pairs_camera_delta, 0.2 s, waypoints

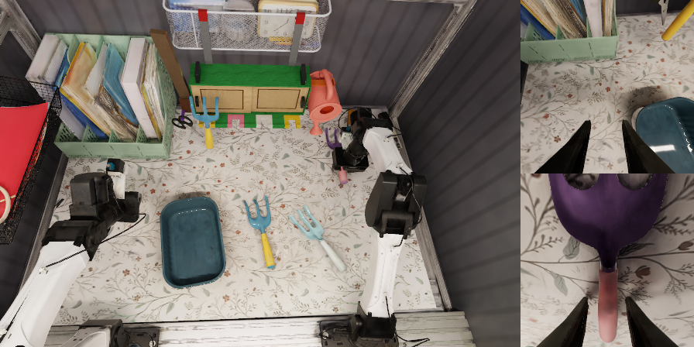R 275 -14 1032, -11 43 90, 99 4 10, 47. L -343 63 804, -1 -22 98, 100 7 2, 44. Camera 908, 5 -46 -89

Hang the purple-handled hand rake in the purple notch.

R: rotation rx=+0.0 ry=+0.0 rz=+0.0 grip=-44 | L: position x=+0 y=-1 z=+0 rotation rx=+0.3 ry=+0.0 rz=+0.0 grip=+1
